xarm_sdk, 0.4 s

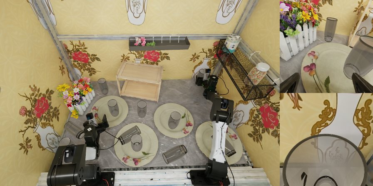R 710 -449 76, 98 1 -20, 1 -100 -1, 65. L 327 331 104, 97 10 -22, 13 -98 14, 91. Camera -125 61 887, 64 0 -77, -2 -100 -1
right.set_servo_cartesian([710.1, -448.7, 76.4, -178.2, -78.6, -1.2])
right.set_gripper_position(609)
left.set_servo_cartesian([326.7, 331.3, 104.0, 146.6, -74.9, 40.1])
left.set_gripper_position(850)

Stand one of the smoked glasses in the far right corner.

right.set_servo_cartesian([710.1, -448.7, 75.5, -178.2, -78.6, -1.2])
right.set_gripper_position(850)
left.set_servo_cartesian([326.8, 331.3, 104.1, 146.5, -75.0, 40.2])
